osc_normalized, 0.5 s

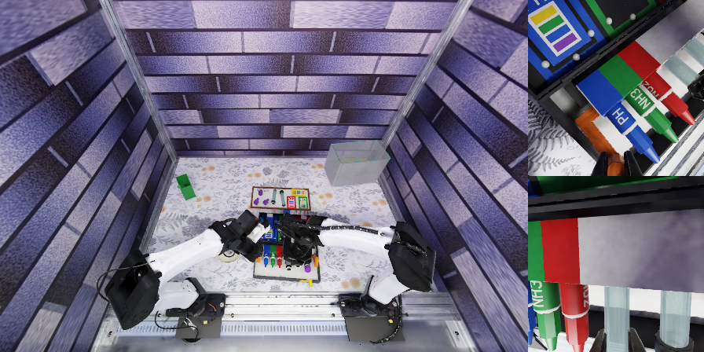R 129 -29 64, -13 26 -96, -20 -95 -23, 16. L 156 87 84, 7 -45 -89, -63 -71 31, 14. Camera -143 68 886, 65 0 -76, 0 -100 0

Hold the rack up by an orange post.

[0.072, -0.003, -0.038, -0.025, -0.013, 0.000, 0.70, 0.000, 0.000, 0.000, 0.000, 0.000, 0.000, 1.00]
